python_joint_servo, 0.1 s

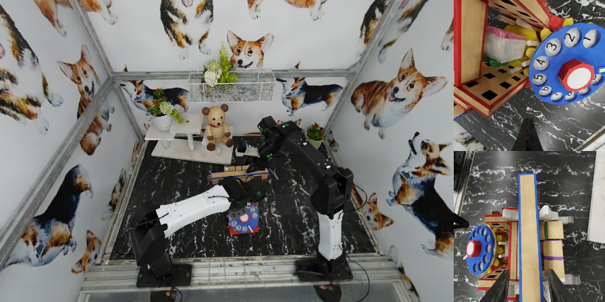R joints 25 118 121 -79 -36 -63, 352 -29 221, -9 61 -79, 100 7 -6, 42. L joints -61 95 81 -66 -20 9, 216 39 159, 39 3 -92, -85 -37 -37, 0. Camera -130 71 884, 65 -2 -76, -3 -100 0
right.servo_j([0.429, 2.062, 2.107, -1.382, -0.634, -1.103])
right.gripper.move(0.042)
left.servo_j([-1.058, 1.655, 1.417, -1.150, -0.357, 0.160])
left.gripper.move(0.000)

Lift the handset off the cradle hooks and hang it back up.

right.servo_j([0.416, 2.017, 1.959, -1.228, -0.757, -1.111])
right.gripper.move(0.050)
